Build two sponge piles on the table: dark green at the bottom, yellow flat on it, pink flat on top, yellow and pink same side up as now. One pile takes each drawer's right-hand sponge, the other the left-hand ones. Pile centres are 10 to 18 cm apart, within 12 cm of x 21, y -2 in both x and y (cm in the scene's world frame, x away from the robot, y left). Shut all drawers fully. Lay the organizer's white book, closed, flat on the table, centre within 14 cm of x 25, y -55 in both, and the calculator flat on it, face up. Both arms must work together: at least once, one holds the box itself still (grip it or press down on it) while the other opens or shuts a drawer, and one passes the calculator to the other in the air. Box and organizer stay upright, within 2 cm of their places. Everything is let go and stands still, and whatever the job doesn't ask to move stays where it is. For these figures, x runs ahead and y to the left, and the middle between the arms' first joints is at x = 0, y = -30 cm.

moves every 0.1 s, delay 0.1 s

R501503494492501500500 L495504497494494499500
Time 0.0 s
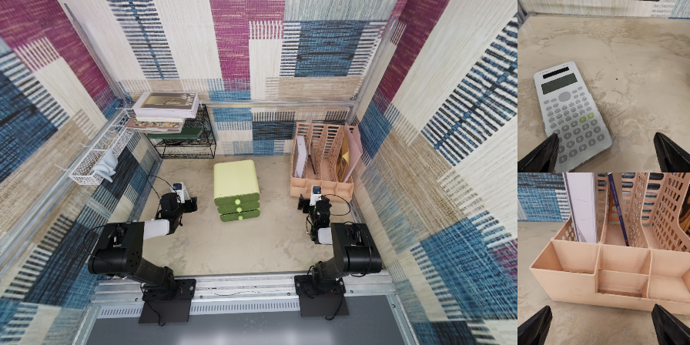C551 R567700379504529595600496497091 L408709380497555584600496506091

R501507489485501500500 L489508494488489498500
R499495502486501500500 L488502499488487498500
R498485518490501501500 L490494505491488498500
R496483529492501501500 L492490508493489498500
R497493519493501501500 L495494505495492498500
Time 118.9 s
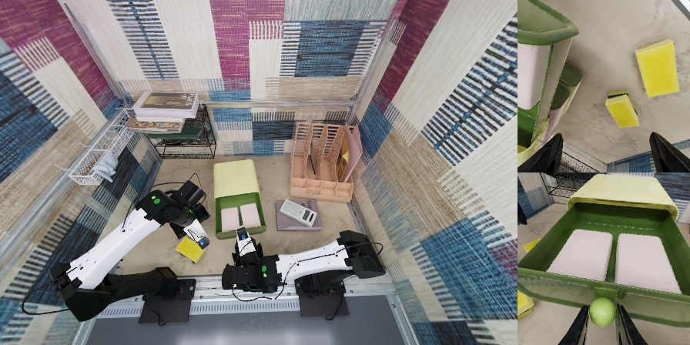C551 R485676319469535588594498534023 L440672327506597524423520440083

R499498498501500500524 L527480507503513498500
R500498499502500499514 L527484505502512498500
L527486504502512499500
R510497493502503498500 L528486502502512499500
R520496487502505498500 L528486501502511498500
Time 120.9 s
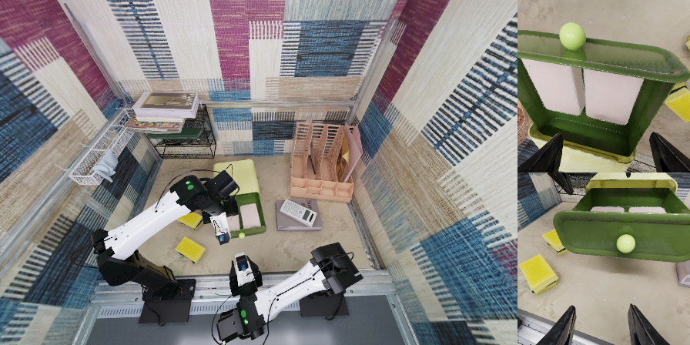C551 R484680298468534588594504533046 L468665333515596524405521476083

R506503501502500494500 L512496497500504499500
R506502503502500494500 L511496497500503498500
R506501503502500494500 L508496497
R506501503502500494500 L506495497
R505501503502500495500 L506495498
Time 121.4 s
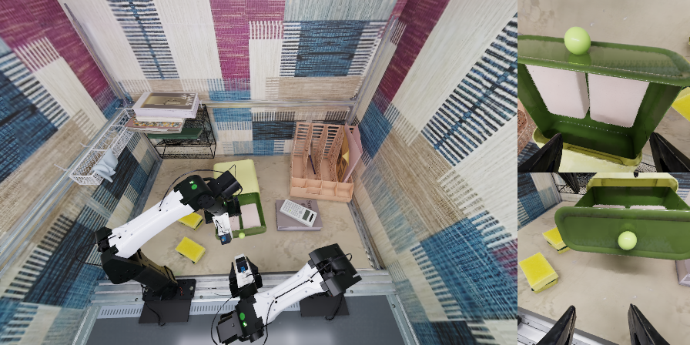C551 R485680297468534588594503533046 L470665333514596524404520478083

R504502502501500496500 L506495498
R502502501501500497500 L505495498
R502502501 L504496498
R501502501 L503497499
R500502500 L501498500
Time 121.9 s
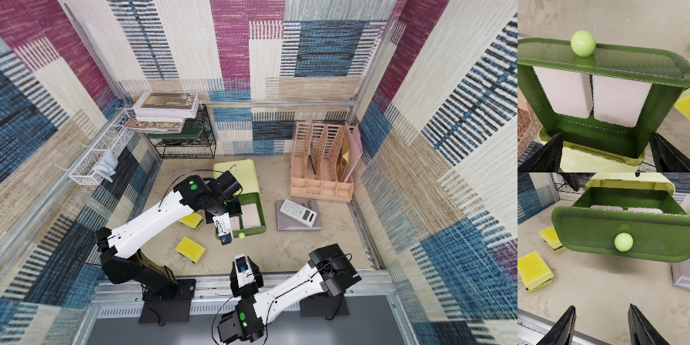C551 R486680298469534589594499533046 L471665332516596524404521479083

R500502500
hold
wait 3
L499503498499500503500
L498506496497501505500
L499511496496501506500
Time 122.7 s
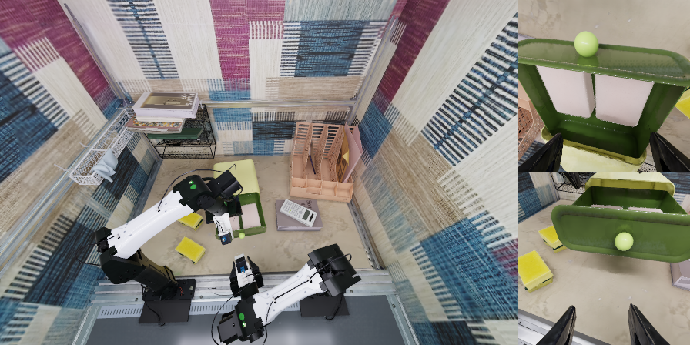C551 R486680298469534589594499533046 L471664332517596523405522480083

L498514496496501506500
L497518495495501507500
L497521493495501508500
L496520493495501507500
L495521494495501508500
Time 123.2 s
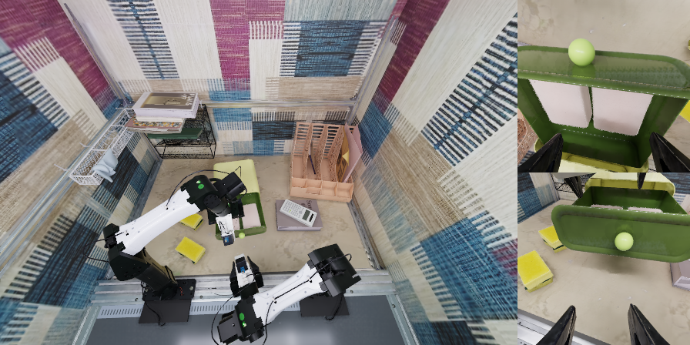C551 R486680298469534589594499533046 L472668331512597520403516480083

L495518496495500507500
L495518496495500507500
L495518496495500507500
L494514496496500506500
L492512495497500505500
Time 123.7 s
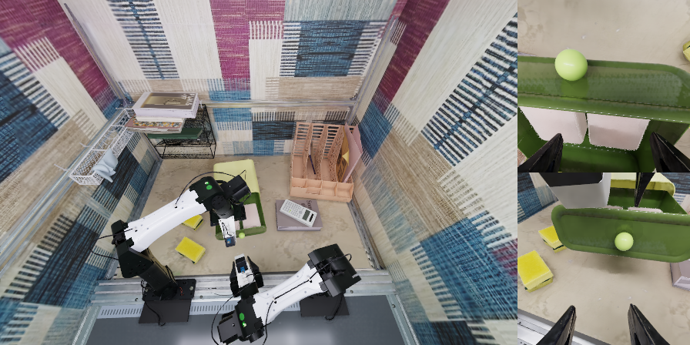C551 R486680298469534589594499533046 L472673331507598516403510480083

L490512495497499505500
L489512495496499505500
L491510497497499505500
L492508497497499504500
L493508496497500504500
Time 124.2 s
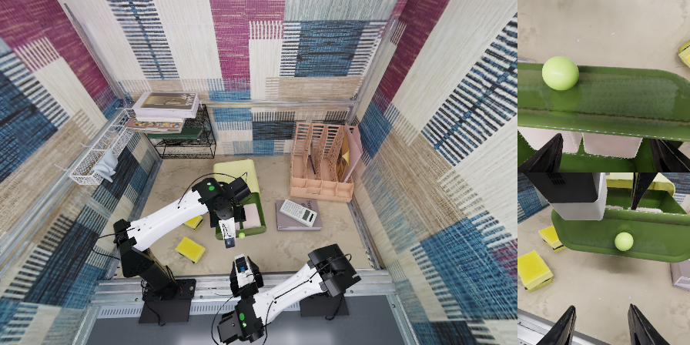C551 R486680298469534589594499533046 L471675330505599514402508480083

L493508496497500504500
L493508496497500504500
L493508496497500504500
L493508496497500504500
L494506497498500503500
L496503498
L497501499
hold
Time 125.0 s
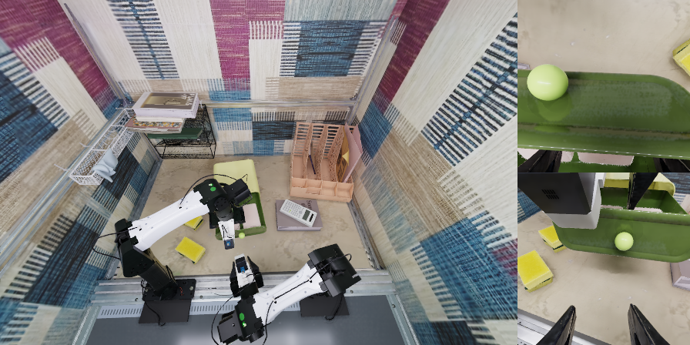C551 R486680298469534589594499533046 L470677329502599512402504480083

hold
L499505500499500502500
L500510500498500503500
L503512501498500503500
L506512502498500503500
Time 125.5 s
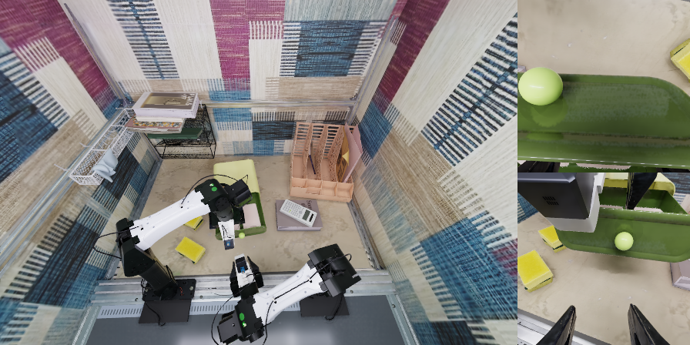C551 R486680298469534589594499533046 L469678329500599511402502480083

L507509502
L507506501499501501500
L506502501
L506500501
L506498501501501499495
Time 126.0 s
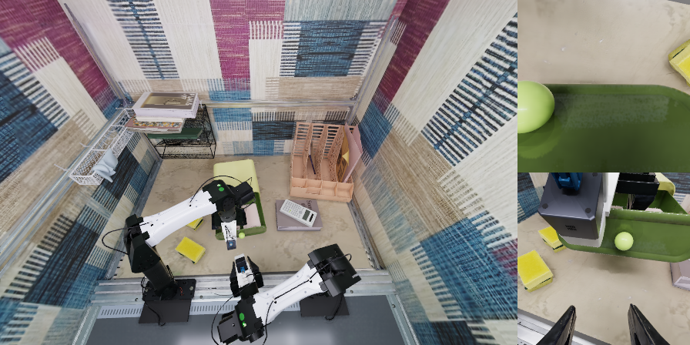C551 R486680298469534589594499533046 L470682329496600507402497480083

L505497501502501498495
L505497501502500498493
L505497502502500498493
L504497502502500498493
L504497502502500498493
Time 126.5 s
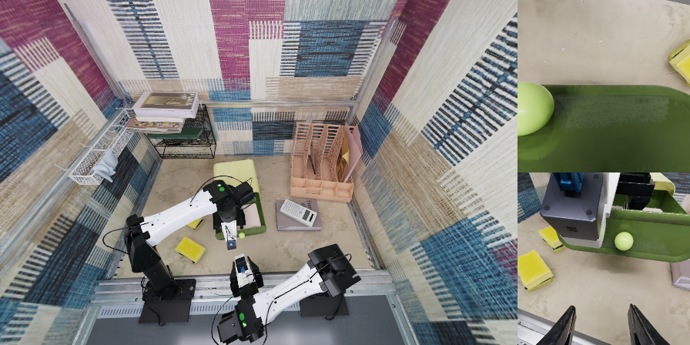C551 R486680298469534589594499533046 L470682329495600507402497480073

L504497502501500498493
L503497501501500499493
L503498501501500499493
L502499500501500500493
L500500500500500500493
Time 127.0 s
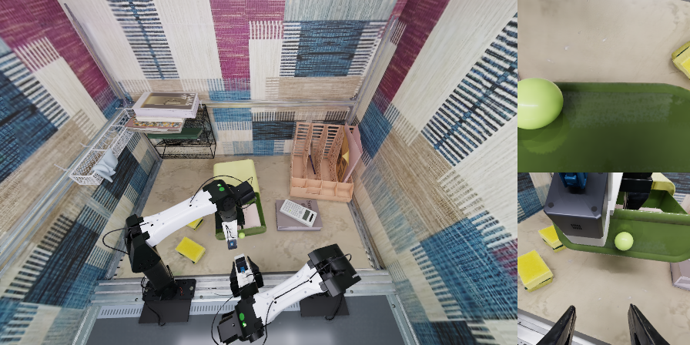C551 R486680298469534589594499533046 L471682330497600508402499480061

L499500501500500500493
L499500501500499500493
L499500501500500500495
L499500501500500500506
L499490501502500497500
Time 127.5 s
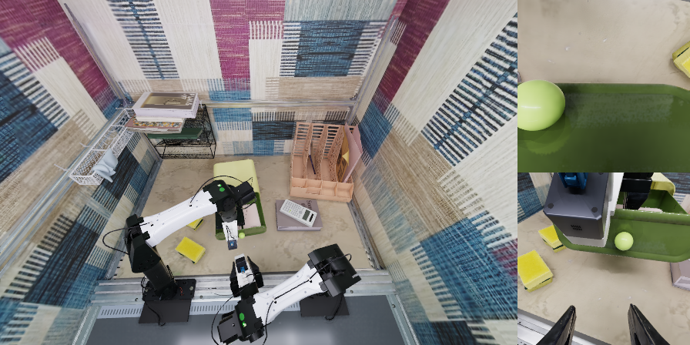C551 R486680298469534589594499533046 L471682330497600508402499480059

L500479501504500495500
L502464501508500489500
L502452500511500485500
L497445502512498483500
L496444506512496483500
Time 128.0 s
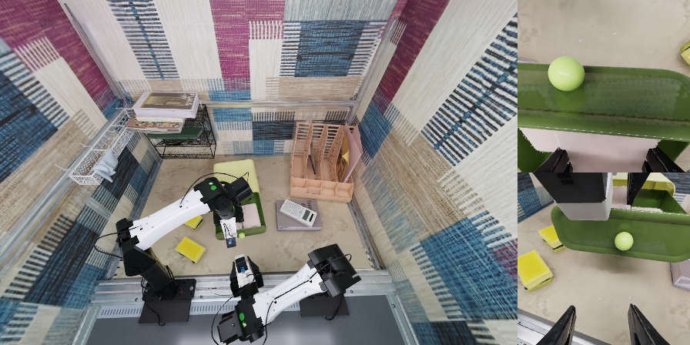C551 R486680298469534589594499533046 L472673331507598516402510481059

L484459511510492487500
L471474515507488491500
L464485516505486493500
L461495514503485497500
L460502511501485499500
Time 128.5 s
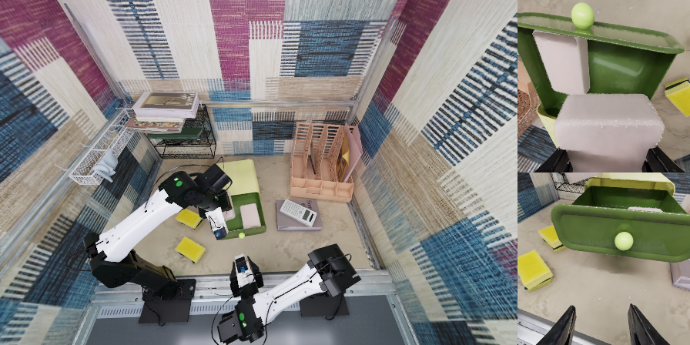C551 R486680298469534589594499533046 L464658335519594529408527472059

L458507511500484501500
L469506508500488501500
L470507507500488501500
L466509508499487501500
L461510509499485502500
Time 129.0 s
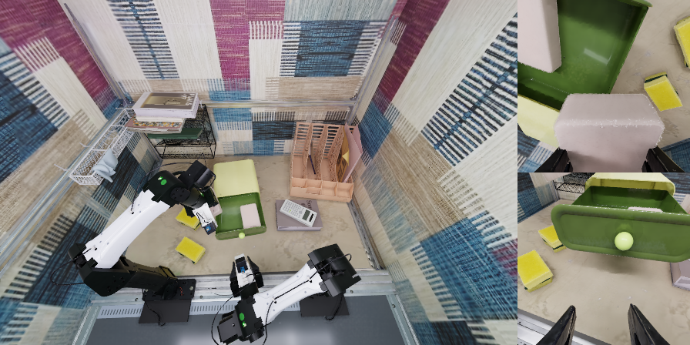C551 R486680298469534589594499533046 L450660339513594531414526456059

L461512512498484503500
L464516513496484503500
L470516512496486503500
L473522515493486503500
L476528518490486504500
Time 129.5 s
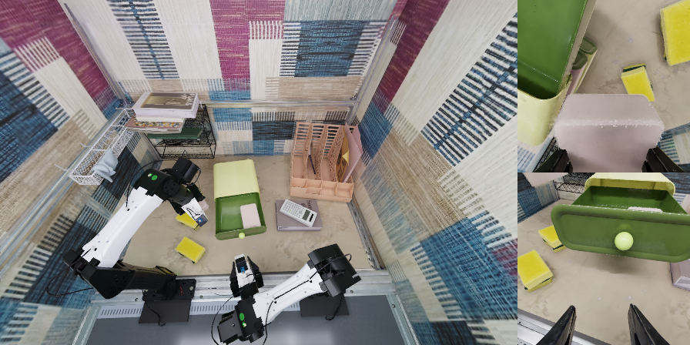C551 R486680298469534589594499533046 L435664344503596529424521438059

L482526515491488503500
L483527515491488502500
L482527514492487501500
L478531513491485501500
L479534510491485501500
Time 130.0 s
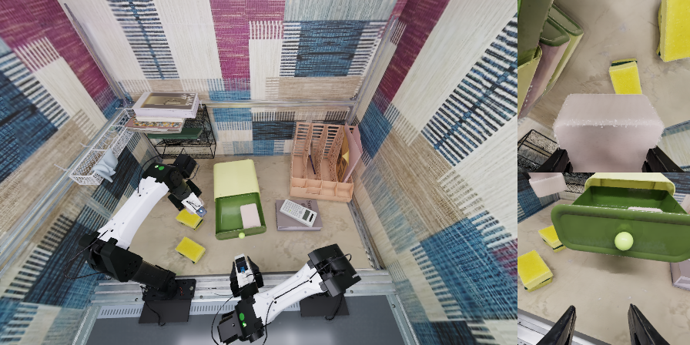C551 R486680298469534589594499533046 L427673350495598518435511425059

L487525505494490500500
L489522502496491499500
L489520500497491499500
L490520499496491499500
L491518499496492500500
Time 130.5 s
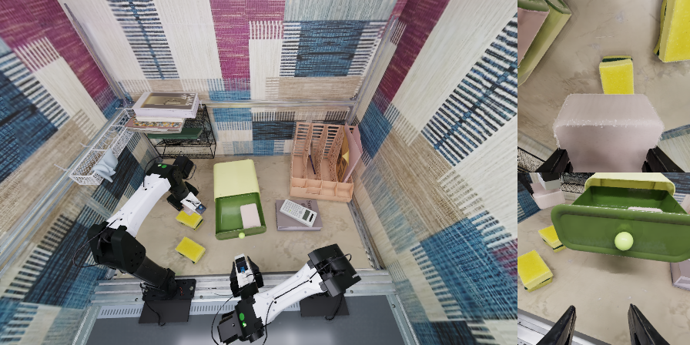C551 R486680298469534589594499533046 L421681352492599511445505416059

L493517499497493500500
L493517497496494500500
L493515497496494500500
L493514497496495500500
L493514496496495500500
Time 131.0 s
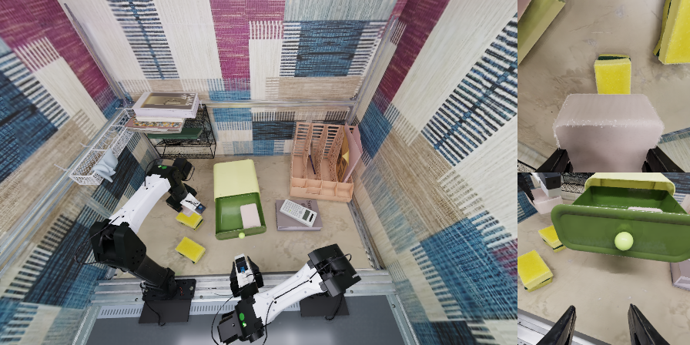C551 R486680298469534589594499533046 L419685353492599508451503413059

L493515494495495500500
L494514494496496500500
L496511495496497500500
L498509495497498500500
L498507496497498500500
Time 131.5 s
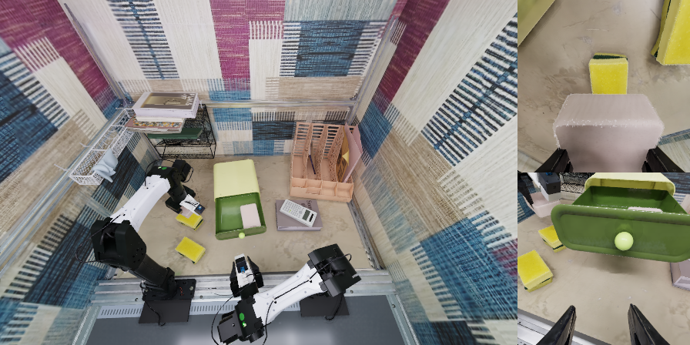C551 R486680298469534589594499533046 L417688352491599505454501411059

L498507496497498500500
L498507496497498500500
L499506496
L499504497
L500502499
hold
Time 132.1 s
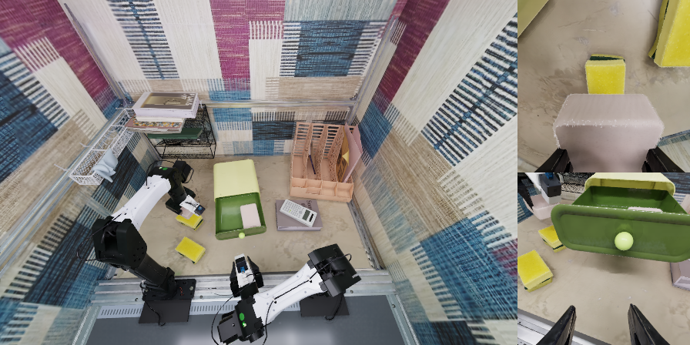C551 R486680298469534589594499533046 L416689351491600503455499411059

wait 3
L501511507503500499500
L502522514507501499500
L501534513506501499500
L500537513506501499500
L500531511504501499500
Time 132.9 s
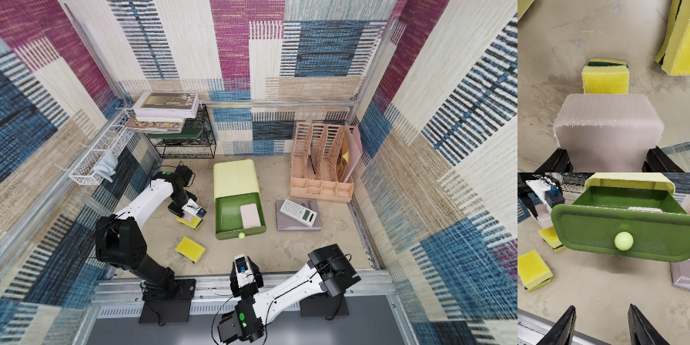C551 R486680298469534589594499533046 L416698351491600503456499410059

L500526509503501499500
L501520505502501500500
L500519499500501500500
L500512499
L500506502
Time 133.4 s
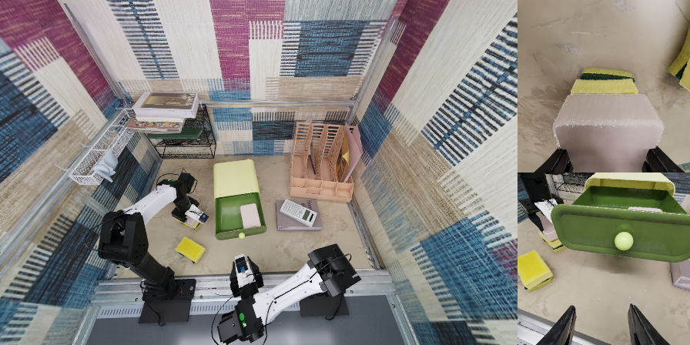C551 R486680298469534589594499533046 L416709350491600502457498410059

L501500504502502500530
L501499504502502500530
L500499503501502500517
L500499502
hold
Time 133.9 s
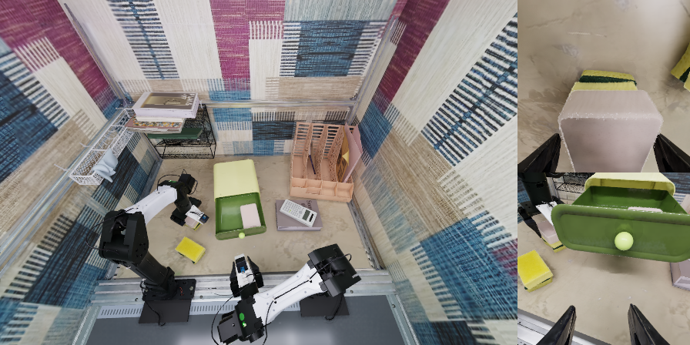C551 R486680298469534589594499533046 L416710351491600502457498410088

hold
L499487494497501500500
L498475487494501501500
L499462487495502501500
L501454489497504500500
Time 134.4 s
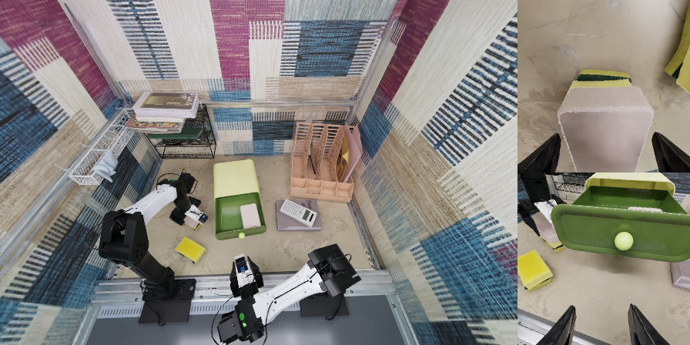C551 R486680298469534589594499533046 L416707350491600500455496411088

L508447486500510499500
L515443483502516498500
L526440479504519498500
L534440476506520498500
L540446474508520497500
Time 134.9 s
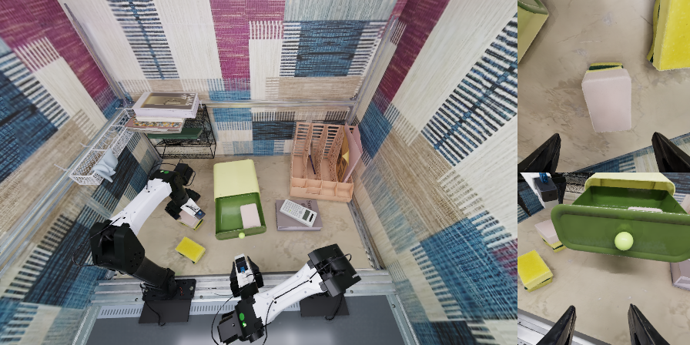C551 R486680298469534589594499533046 L421688349493600507443502418088

L541451473510519496500
L543457474511519494500
L545460478511519493500
L544466487509517492500
L542471495507514493500
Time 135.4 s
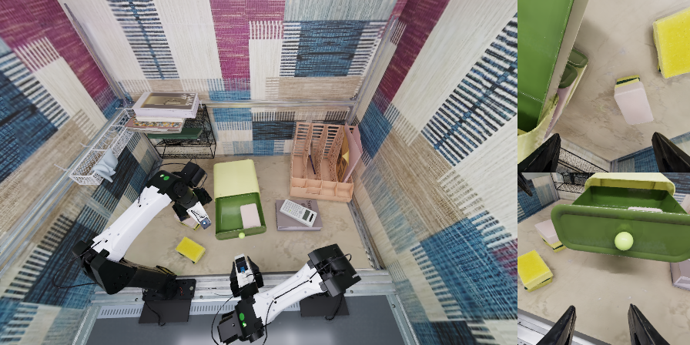C551 R486680298469534589594499533046 L439671341504598521422516439088

L536478499506511494500
L538483501505511494500
L541485502505511494500
L538484504506509493500
L540484503508510492500
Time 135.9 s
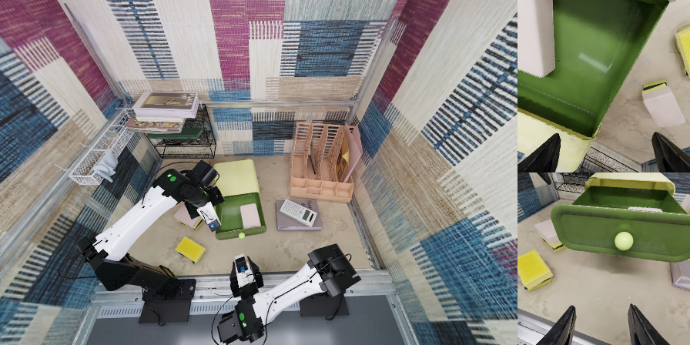C551 R486680298469534589594499533046 L454665341514596525414524455088

L543484502509510491500
L535486501507508492500
L536487502507508491500
L537488500507508491500
L540488498507509491500
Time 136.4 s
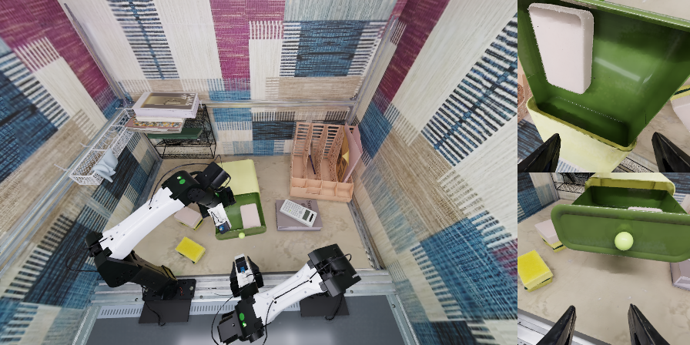C551 R486680298469534589594499533046 L467663340523593529411532467088

L542488496506510491500
L530489500505506492500
L527488500505505492500
L525489499505505493500
L525490498504505493500
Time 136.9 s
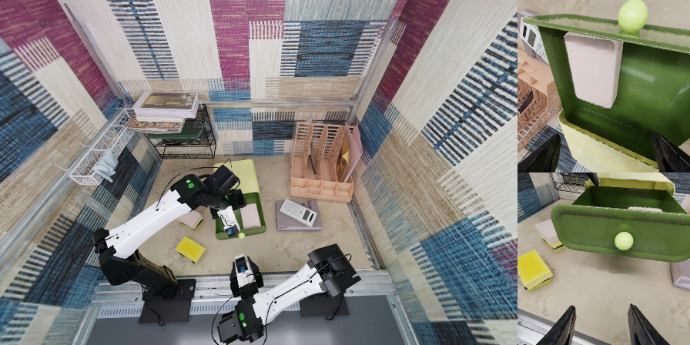C551 R486680298469534589594499533046 L477662338531590529410538477088

L523491499504504494500
L521491500503503494500
L519491500503503494500
L518491500503503494500
L517491499503503495500
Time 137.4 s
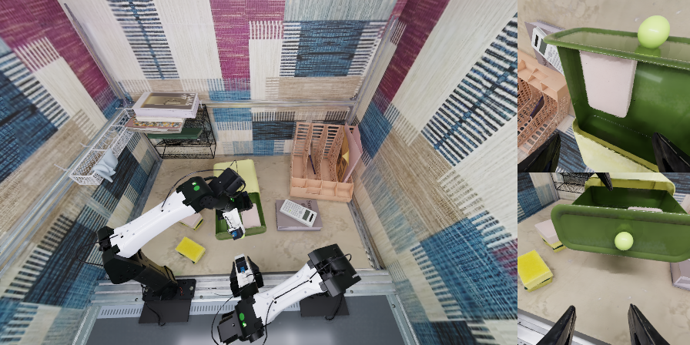C551 R486680298469534589594499533046 L483663337535589529410541482088

L517493498503503496500
L516494498502503496500
L513493500502502496500
L510491501502501496500
L509490501502501496500
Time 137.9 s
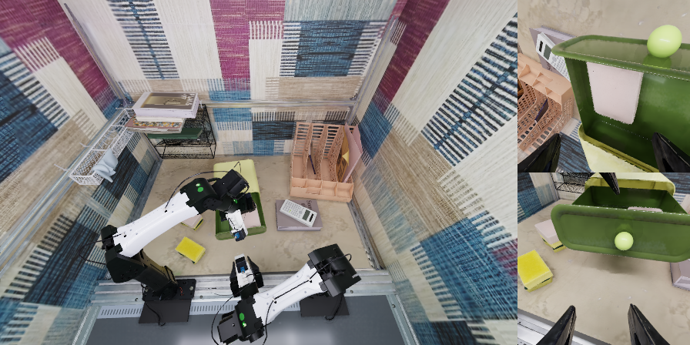C551 R486680298469534589594499533046 L486664336536589528410541484088

L509490501502501496500
L508490501502500496500
L508491500502500496500
L507492500502500496500
L505495501502500497500
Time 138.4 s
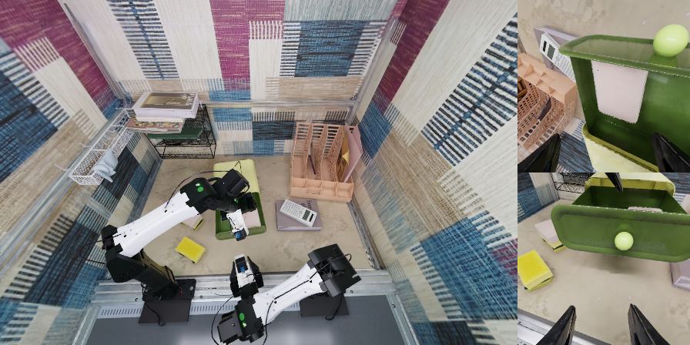C551 R486680298469534589594499533046 L487663336537588529411543486088

L502496501
L501497501
L500498500
L499498499
L499498499
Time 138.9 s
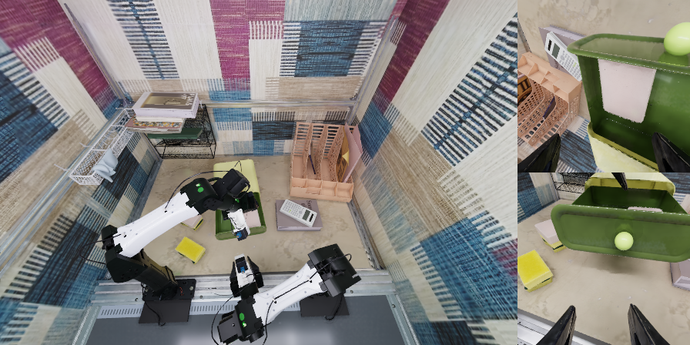C551 R486680298469534589594499533046 L488662337539587530411544486088

L498499499
L498499500
L498499500
L498499500
L498499500
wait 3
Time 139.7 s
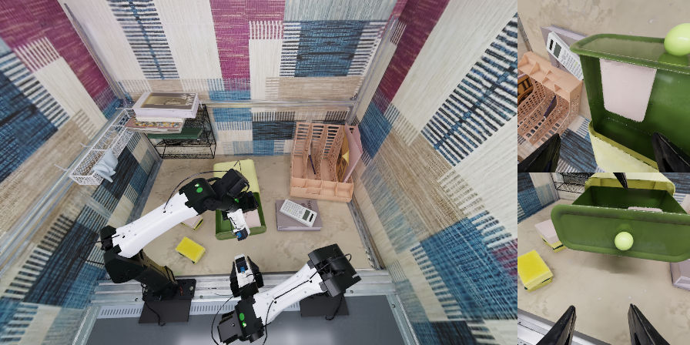C551 R486680298469534589594499533046 L488661337540587530412545486088

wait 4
L497507498495500507500
L495511497490500513500
L494518497486500518500
L492526495484500520500
L494532496485500519500
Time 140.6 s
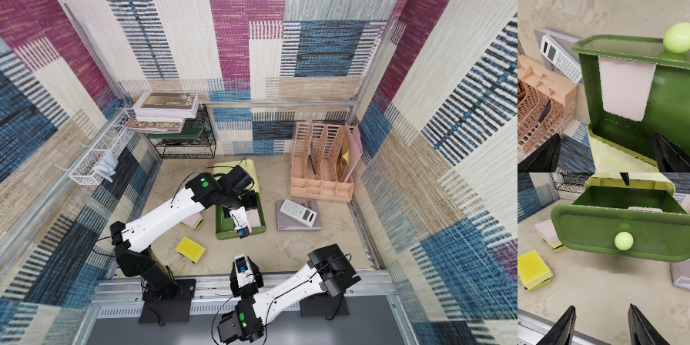C551 R486680298469534589594499533046 L489662337533591525409537484088

L499531499488500515500
L501530501492499509500
L501530501495499505500
L499524500497499503500
L500517500497500502500
